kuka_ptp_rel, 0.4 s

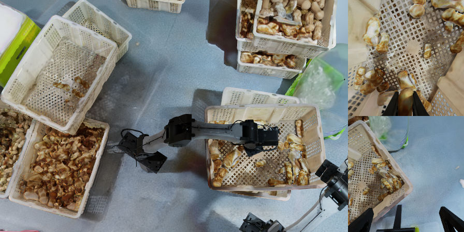R joints -13 77 98 -84 -5 -11, 279 -362 679, 46 -2 -89, -3 -100 1, 94. L joints -57 120 109 -69 -5 -23, 254 -60 502, 18 -11 -98, -56 -83 -1, 20. Camera -241 -17 2209, 24 16 -96, 56 -83 0

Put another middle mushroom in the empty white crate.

R: GRIP(94.6)
L: PTP_REL {A1 4.07, A2 -10.28, A3 -9.53, A4 -0.47, A5 -0.88, A6 -2.92}
L: GRIP(17.3)
